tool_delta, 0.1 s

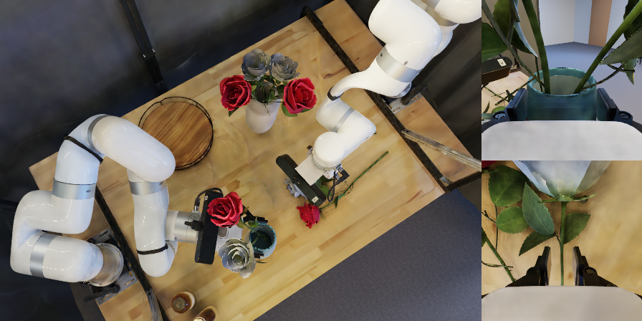R 252 1205 331, 14 98 12, -65 0 76, 29. L 63 1075 99, 99 3 -14, -14 0 -99, 78. Camera 1258, 0 96 28, 100 0 0

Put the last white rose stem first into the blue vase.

R501500505500500500499 L500500500500500500489
